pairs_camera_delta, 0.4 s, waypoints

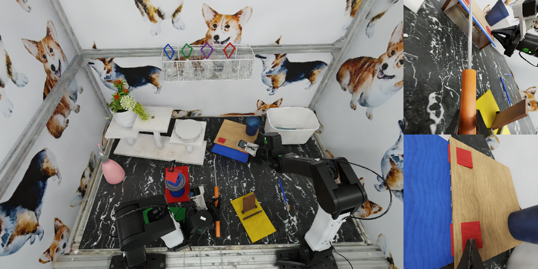R 223 70 990, -40 -13 91, 40 -92 5, 0. L 62 271 851, 52 -40 75, 68 -34 -65, 16. Camera 884, -1 -65 -76

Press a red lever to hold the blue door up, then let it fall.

R: position x=-1 y=-15 z=+7 rotation rx=+2.6 ry=-0.8 rz=-0.9 | L: grip=-16
